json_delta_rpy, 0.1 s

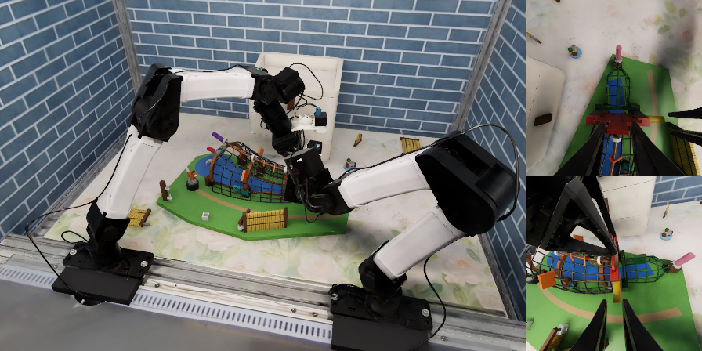R 252 -106 115, 82 24 -52, 17 -97 -19, 20. L 344 -87 142, 7 -49 -87, -99 -16 1, 35. Camera -467 -153 704, 77 15 -62, 20 -98 0

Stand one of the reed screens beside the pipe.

{"right": {"position": {"x": -4.5, "y": 1.7, "z": 6.2}, "rotation": {"roll": 0.6, "pitch": -0.6, "yaw": 0.6}, "grip": 0.21}, "left": {"grip": 0.38}}
